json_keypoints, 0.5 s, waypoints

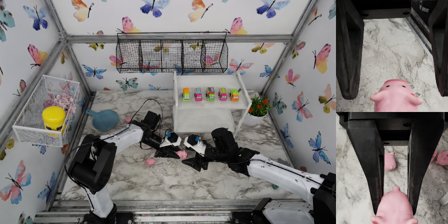R 223 -19 161, 24 81 -53, 95 -31 -4, 61. L 236 17 144, -30 -86 -42, -94 34 0, 22. Camera -126 68 872, 63 -1 -77, -1 -100 1
{"right": {"points": [193.5, -115.9, 224.9, 184.3, -5.9, 162.8, 261.2, -31.1, 159.6]}, "left": {"points": [272.6, 119.3, 194.5, 216.2, 23.6, 144.3, 255.9, 9.5, 144.4]}}

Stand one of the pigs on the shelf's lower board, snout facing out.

{"right": {"points": [196.9, -108.9, 218.0, 191.1, -0.3, 154.6, 262.7, -25.0, 151.1]}, "left": {"points": [272.6, 119.3, 194.6, 218.5, 22.8, 144.4, 253.6, 10.3, 144.4]}}
